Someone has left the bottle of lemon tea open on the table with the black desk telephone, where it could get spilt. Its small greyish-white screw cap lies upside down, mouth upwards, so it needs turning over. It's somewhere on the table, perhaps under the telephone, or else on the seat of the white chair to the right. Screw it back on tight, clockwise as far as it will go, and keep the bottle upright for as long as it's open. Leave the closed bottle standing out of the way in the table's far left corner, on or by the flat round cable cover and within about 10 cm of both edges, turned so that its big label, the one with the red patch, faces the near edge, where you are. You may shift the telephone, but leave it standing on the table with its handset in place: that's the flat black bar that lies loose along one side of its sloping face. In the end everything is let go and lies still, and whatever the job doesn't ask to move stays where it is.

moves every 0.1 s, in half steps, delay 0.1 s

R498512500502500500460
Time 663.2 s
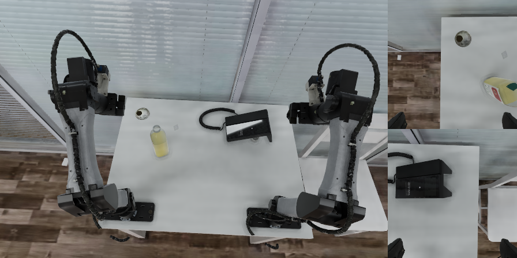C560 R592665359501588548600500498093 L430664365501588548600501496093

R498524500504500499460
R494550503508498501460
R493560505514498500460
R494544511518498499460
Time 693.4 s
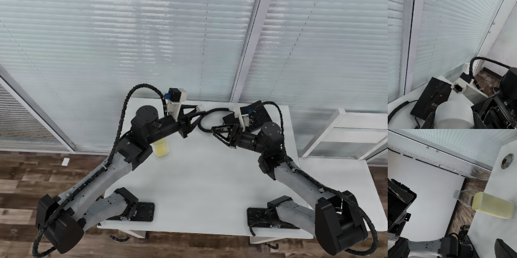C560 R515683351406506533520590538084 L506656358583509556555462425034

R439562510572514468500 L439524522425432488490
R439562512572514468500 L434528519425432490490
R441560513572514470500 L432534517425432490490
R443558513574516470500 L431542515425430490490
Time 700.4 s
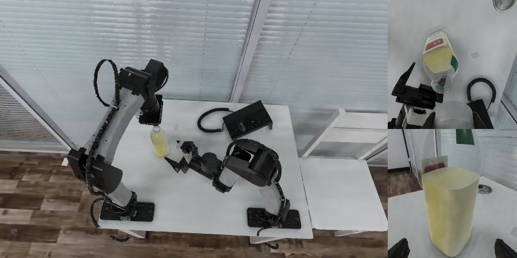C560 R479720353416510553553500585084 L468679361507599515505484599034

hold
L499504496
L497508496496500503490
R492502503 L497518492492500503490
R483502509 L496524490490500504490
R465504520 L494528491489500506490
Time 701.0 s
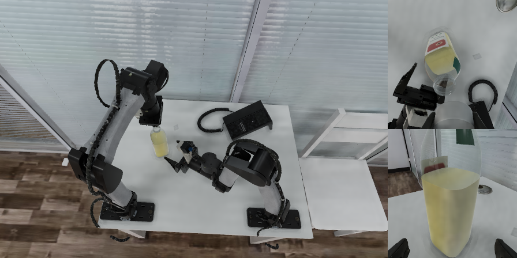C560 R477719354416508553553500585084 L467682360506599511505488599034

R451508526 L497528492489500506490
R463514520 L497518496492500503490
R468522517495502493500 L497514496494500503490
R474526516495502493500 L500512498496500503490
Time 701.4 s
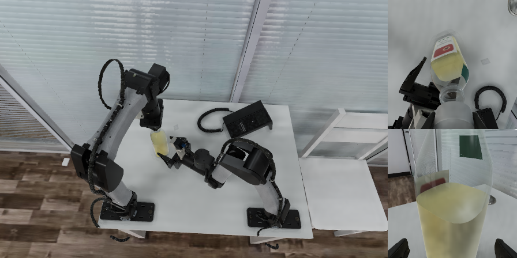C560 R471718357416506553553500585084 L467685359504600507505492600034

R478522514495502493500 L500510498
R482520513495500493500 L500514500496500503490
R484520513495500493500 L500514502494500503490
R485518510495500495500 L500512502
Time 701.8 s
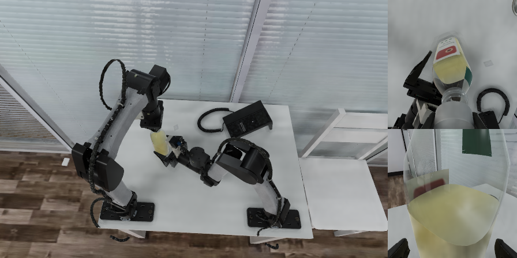C560 R467719359416507554554500584084 L467686359503600505505495600034

R489520508495500495500 L500516502
R493520505495500495500 L500516500496502503490
R495516505497500494500 L500512502
R497514505 L500512502
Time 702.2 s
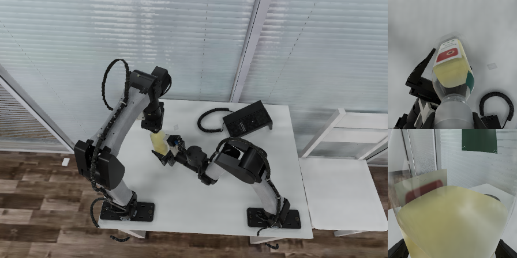C560 R466720361416507553554500584084 L467689359502600503505497600034

R500512502 L500516500496500503490
R500512502 L500516500
R500512502 L500512500
R500512502 L500514500496502503490
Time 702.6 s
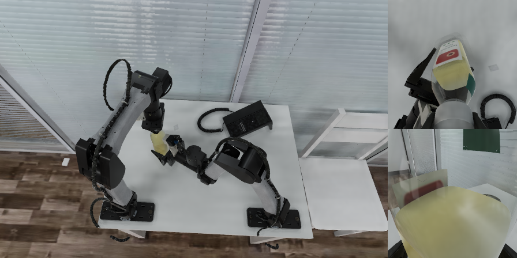C560 R465720361416508553554500584084 L467690359501600502505498600034

R500512502497500496460 L500512500
R500512502497500496460 L498512498
R502510502497500496460 L498512498
R500510498497498496460 L498512500
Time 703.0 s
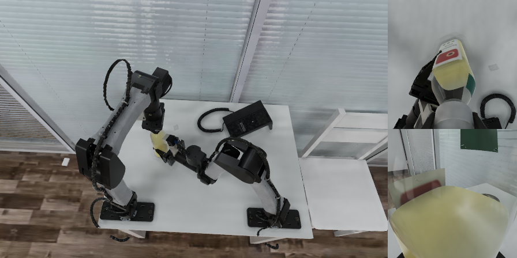C560 R466720361416508554554500584060 L467690359502600501505498600034

R500510498497498496460 L500512500
R500510498497498496460 L498512500
R500510498 L498512500
R500510498 L498512500
R500510498 L498512500
R500510500 L498512500
R500510500 L500512500
R500510500 L498512500
R500510500 L498512500
R500510500 L500512500
R500510500 L500512500
R500510500 L498518500
R500508500 L498526500
R500508500 L498534500
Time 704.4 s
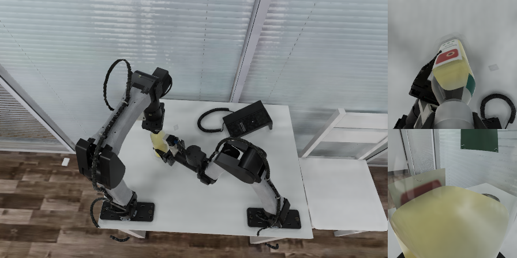C560 R466720361416508554554500584060 L467690359502600502505498600034

R500508500 L500534500496528503490
R500508500 L500532500495556505490
R502510500 L498530498493600507490
R500508500 L498530498491636507490
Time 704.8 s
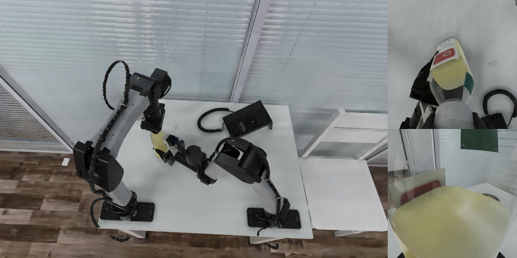C560 R466720361416508554554500584060 L467690359503600504530495595034

R500508500 L498528498493660509490
R500508500 L498528498493672509490
R502508500 L498528500493678509490
R502508500 L500526500493680509490
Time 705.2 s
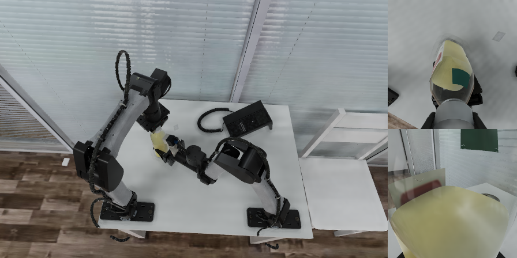C560 R466720361416508554554500584060 L467690359503600503583496556034

R500508500 L500526500493680509490
R502508500 L500522500495680507490
R502508500 L500518500497680505490
R502510500 L502520500496682503490
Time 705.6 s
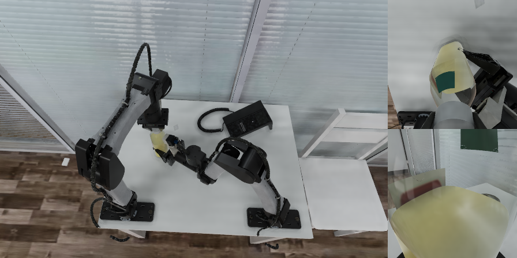C560 R465720361416508554554500584060 L467692359501600501598499479034

R502508500 L502520500496688503490
R502508500 L502520500497726505490
R502508498 L502524500497766505490
R502510498 L502522500497770505490
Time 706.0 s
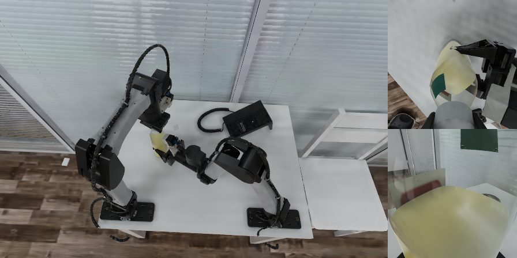C560 R465720361416508554554500584060 L466692359500600501577501437034

R504508499 L502526500497770505490
R504508499 L504518499497774505490
R504510499 L504518497497810505490
R504510497 L504522499499840504490
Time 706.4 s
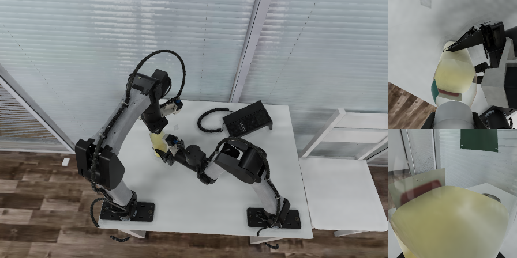C560 R465720361416508554554500584060 L466692359501600501542501409034

R504510497 L504522497499800504490
R503510495 L500500500500500500490
R503510495 L500500500500500500490
R501510492499494496490 L500500498500494502490
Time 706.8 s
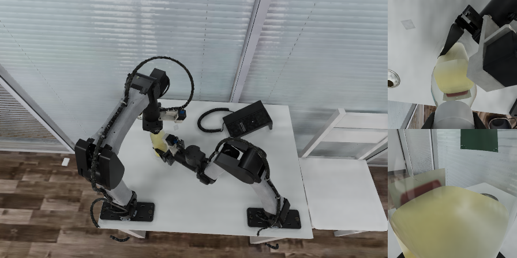C560 R465720362416508554555500584060 L466692359502600501514501401034

R503510495
R503508495 L502500500500518502490
R503508495 L500504500500534502490
R503508495 L502506500502548502490
R503508495 L502506500502562502490
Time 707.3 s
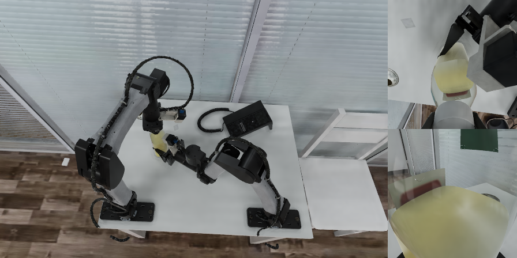C560 R465720362416508554555500584060 L466692359502600501512500401034

R503508495 L502506500502576502490
R503508495 L500500500500500500490
R501508492 L500500500500500500490
R498508490498494498490
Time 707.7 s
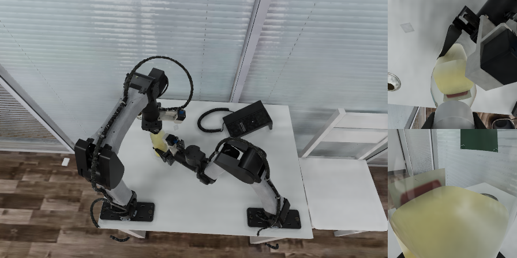C560 R465720362417508555555500583060 L466692360504600500508500400034

R501508492
R503508493
R503508493
R503508495499498496534 L500500500500504502540
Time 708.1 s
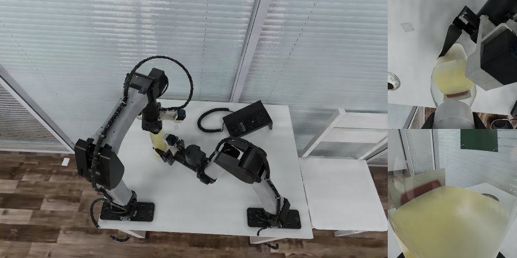C560 R465720362417508555555500584060 L466692360504600500508500400034

R503508493499498496534 L500500500500502502540
R503508495500498498530 L500500500500502500535
R504494499 L504498499
R504488501503502506500 L504496499
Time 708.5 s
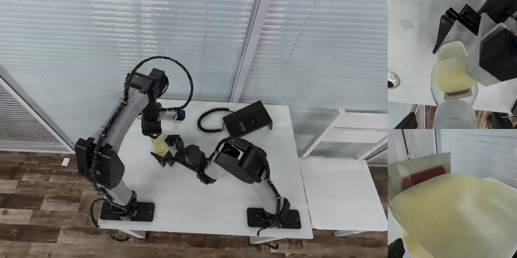C560 R465723360416513552553500585093 L465693360502600500508500400073

R505484503505504505500 L504496499
R505482505505504507500 L504496499
R505480505505504507500 L506496499
R505478505505504507500 L506496499
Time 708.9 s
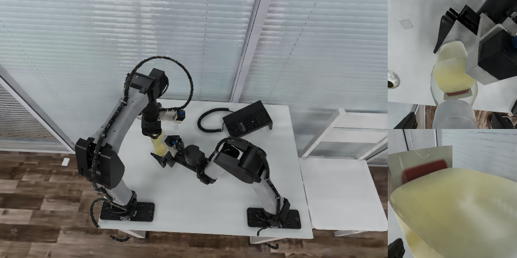C560 R465724360416514552552500585093 L465693360502600500508500400073

R512478500505504507500 L506496499503500493500
R518476497505504507500 L506496499502498489500
R540470484506504509500 L508496501505494479500
R556454473508504511500 L512490502511490466500
R566430467510506513500 L515486506515486453500
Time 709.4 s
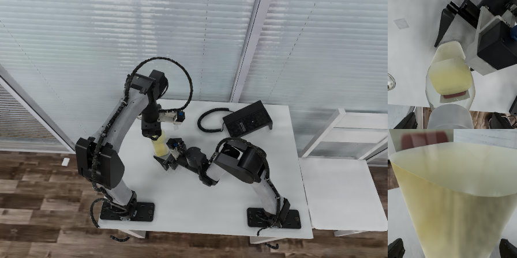C560 R471731356417522551552500585093 L465695358505600497510497401073

R564398470513506518500 L520478509520484444500
R551378478510508515500 L527476514521484440500
R544382481505510507500 L531478515521484438500
R536398484500512498500 L533476517521486440500
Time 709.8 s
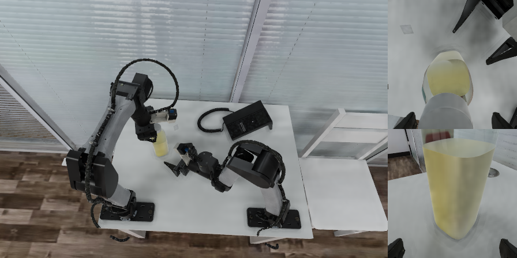C560 R480721351417522551552500585093 L464696357526596503522497402073

R534426486494514491500 L533472519522488444500
R533462489492514487500 L531468519521492454500
R533482493490514485500 L529468520519496465500
R530484495492512487500 L527470518518498473500
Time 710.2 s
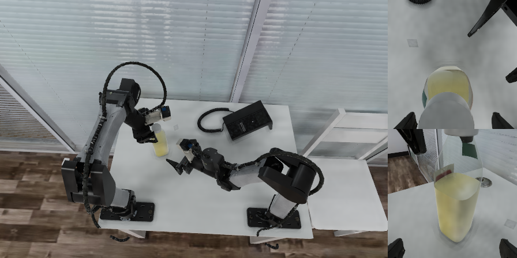C560 R484712348419529552554500584093 L465696357543590508528496404073

R526474496494512491500 L521472515515500477500
R520462499497512496500 L516474512515498479500
R514456502500510500500 L514472512513498482500
R511450504503510504500 L514474510514500486500
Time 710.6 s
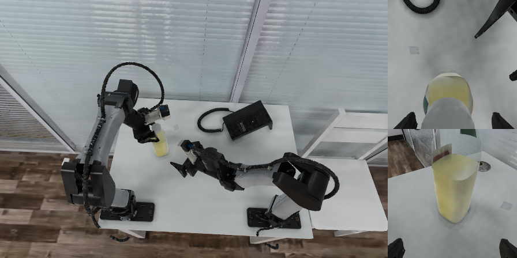C560 R488714345424540551555500583093 L466696358547588510529495404073

R507442505503510506500 L514472510514500486500
R505438507505510507500 L514474510512500488500
R500438510507510509500 L512474510512500488500
R498444511508510511500 L512474510512500488500
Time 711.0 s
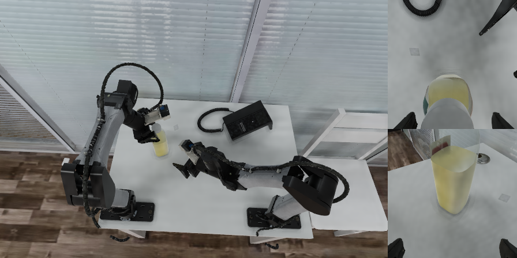C560 R490713344426545550556500583093 L466695358548587510529496404073

R494448513508510513500 L512474510512500488500
R494446513510508515500 L512476510512500488500
R490442516511508519500 L512476510513500490500
R490438516513508518500 L511476508511500490500
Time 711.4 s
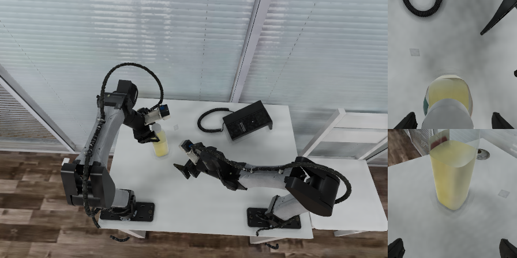C560 R490714344427547550557500582093 L466695358548587511529496404073

R490438516513508518500 L511476508511500490500
R490438516513508518500 L511476508511500490500
R490438516513508518500 L511476508511500490500
R490438516513508518500 L511476508511500490500
R490442514511506519500 L511474508513500490500
R490454512508504515500 L509476509511500490500
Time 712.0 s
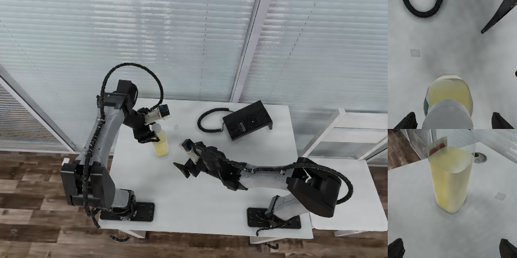C560 R490710345427543553558499581093 L467695358549586512528497404073

R493474507506502509500 L507482507509500493500
R497488505 L505488507505500495500
R496490503 L503490508505500495500
R496492503 L503490508503500495500
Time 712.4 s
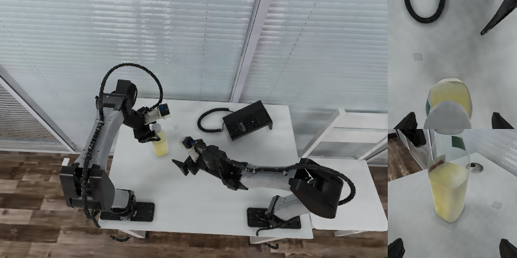C560 R489708346426540554559499581093 L468693359551585513528498404073

R496492503 L503490506503498495500
R496492501 L503490506
R496492501 L503490506
R496492501 L503490506
R496492503 L503490506
R496492503 L503492506
R498492502 L501492506
R498494500 L501494504
R498494502 L501494504
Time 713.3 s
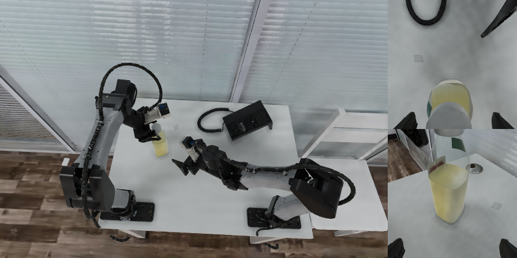C560 R489708346426540554559499581093 L468693359552584514529498404073

R498494502 L501494504
R498494500 L500496502
R498494500 L501494504
R498494502 L503492506
R498494502 L503488508
R498494502 L506486509
R498494500 L506488509
R498494500 L505492505
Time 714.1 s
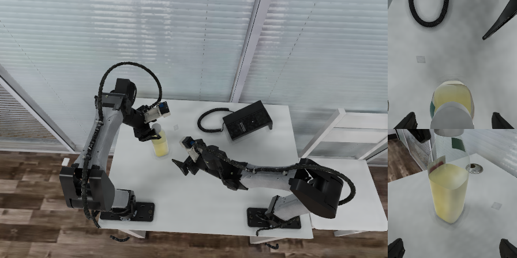C560 R489707346426540554559499581093 L468691360552584516529500404073

R498496500 L505498503
R498496500 L504498501
R498496500 L504500501498502500460
L502500502498502500460
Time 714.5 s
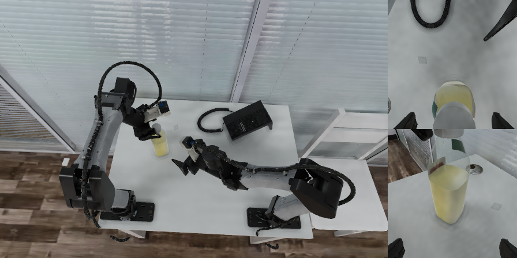C560 R489707346426539555559499581093 L468691360552584516530500405045

L502500502500502500460
L504500501500502500466
L504500501500502500467
L504500501498502500467
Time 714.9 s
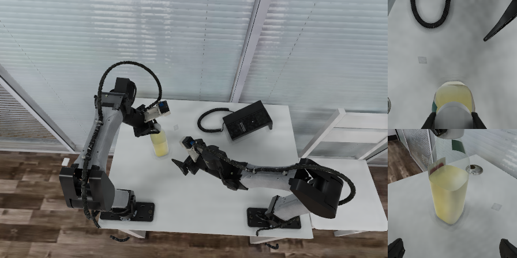C560 R489707346426539555559500581093 L468691360552584516530500405034

L504500501498502500467
L504500501
L504500501
L504500501
L504500501
L504500501
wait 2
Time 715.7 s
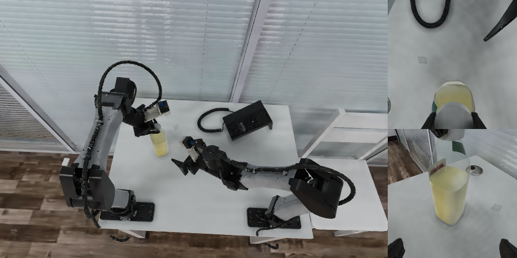C560 R489707346426539555559500581093 L468691360552584515530499405034

hold
hold
hold
L502486502502502500490
L502474502
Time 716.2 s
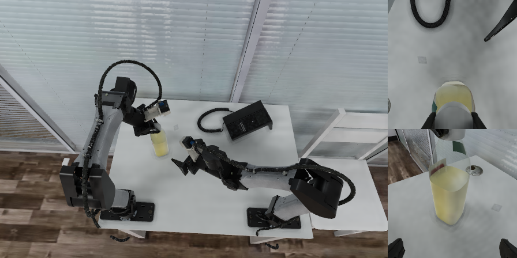C560 R489707346426538555559500581093 L468691361552584515530499405034

L501444508506500497490
L502418512510496496490
L491414534512482496490
L478428552509466494490
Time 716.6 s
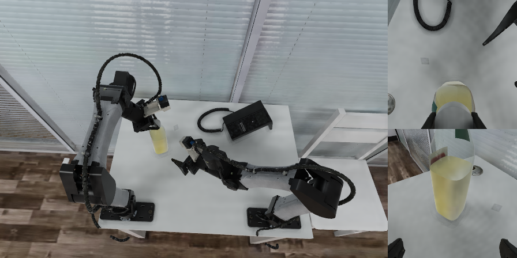C560 R489707346426538555559500581093 L468682363552583518531500405034

L460460577505446495490
L443482600504430497490
L432490620506418499490
L430484635512414500490
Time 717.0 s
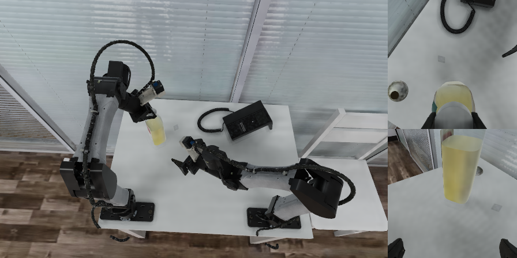C560 R489707346426538555559500581093 L462681373546585527556496417034

L427476643518410499490
L424472646520408501490
L420470646520408501490
L416470647521406503490
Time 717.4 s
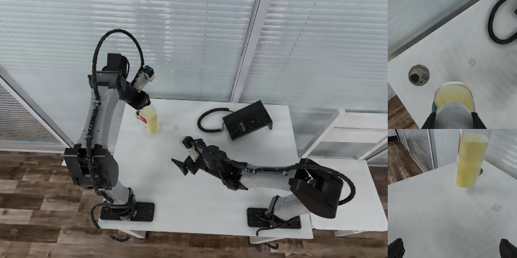C560 R489707346426538555559500581093 L454684390530587540584496446034

L415472643521408503490
L414474635521410505490
L426484609521424505490
L437492587521438505490
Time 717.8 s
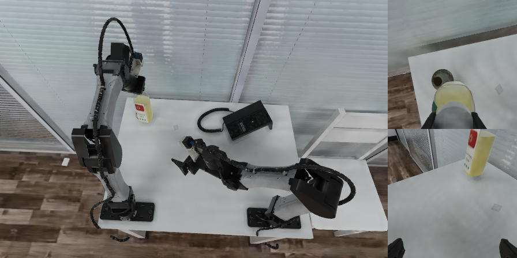C560 R489707346426538555559500581093 L445687407511588546598497483034

L453498558521458505490
L464502542521472505490
L471500533521482507490
L476506526517488507490
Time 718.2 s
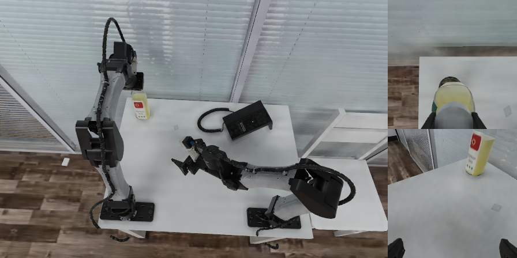C560 R489707346426538555559500581093 L442691411504587549600497496034

L475508522513490508490
L477510522511492508490
L477508520509492509490
L476508516507492507490
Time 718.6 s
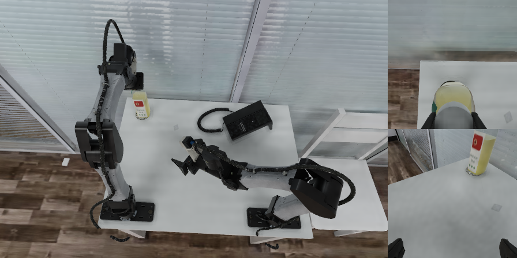C560 R489707346426538555559500581093 L442691412504586551600497497034

L478508514507492507490
L478508514507492507490
L478508514507492507490
L478508514507492507490
L478508514507492507490
L478508514507492507490
L476502514505492507490
L474498514505492507490
L472486517505492507490
L468474517505492507490
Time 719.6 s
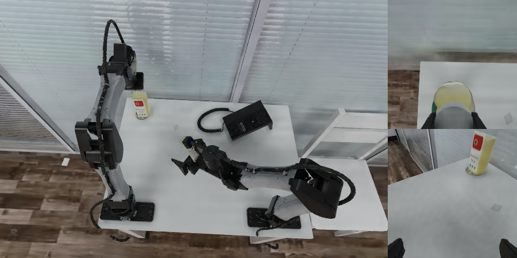C560 R489707346426538555559500581093 L442691412504586551600497497034

L467474519507492507490
L466474517509494509490
L466480516511494508490
L468486515511494508490
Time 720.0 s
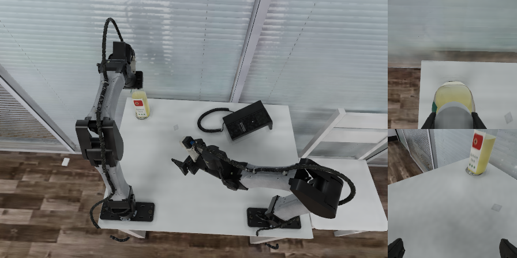C560 R489707346426538555559500581093 L441691413504587550600497498034

L470492517511494508490
L472498517511494508490
L472502517511494508490
L472508515509494509490
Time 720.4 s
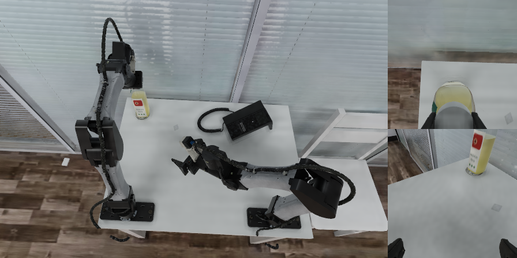C560 R489707346426538555559500581093 L441691413504586550600496498034

L472508515509494509490
L472508515509494509490
L472508515507494509490
L472508515507494509490
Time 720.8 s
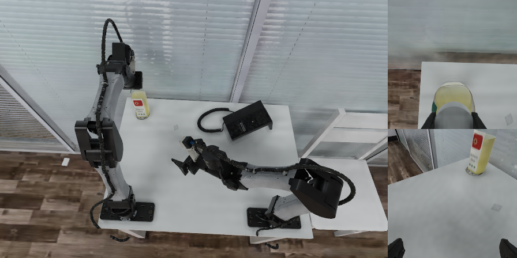C560 R489707346426538555559500581093 L441691413504586551600496498034

L472508515507494509490
L472508515507494509490
L472508515507494509490
L472508515507494509490
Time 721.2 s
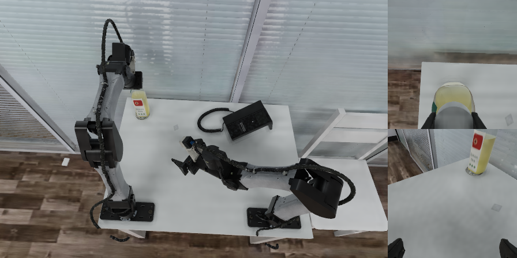C560 R489707346426538555559500581093 L441691413504586552600496498034

L472508515506494509490
L472508513506494509490
L472508513506494509540
L472508513506494509540
L472508513506494509540
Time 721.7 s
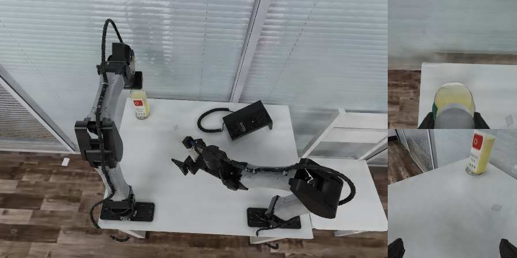C560 R489707346426538555559500581093 L441691413504585553600496498071

L473510510504494510522
L477508508503496508518
L486504504503498506508
L492502503
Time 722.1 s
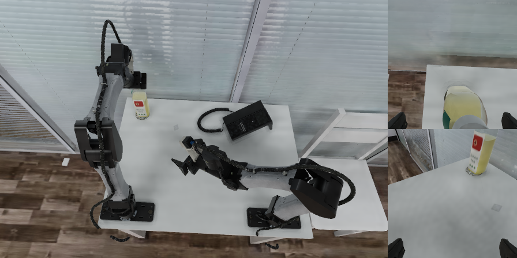C560 R489707346426538555559500581093 L438692414501584554600498500093

L492502501
L492500501
L494500501
L494500501
L494498499
L495496497
L497478484
L500460472
L502440449
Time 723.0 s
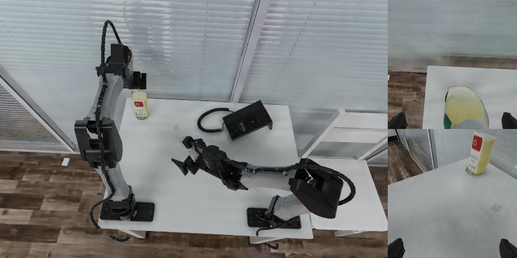C560 R489707346426538555559500581093 L438692414501585553600499500093

L505416430507500503500
L503410417512500502500
L500424413514500502500
L499454415509500503500
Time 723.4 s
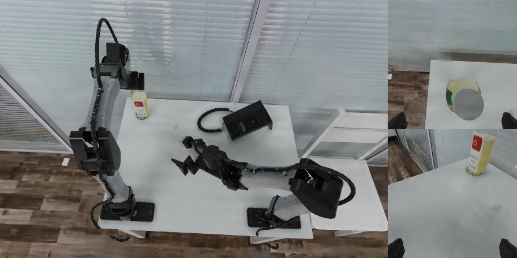C560 R489707346426538555559500581093 L438681404500581558600499501093

L501480441
L501490455502502502500
L500492460
L500488460504502501500
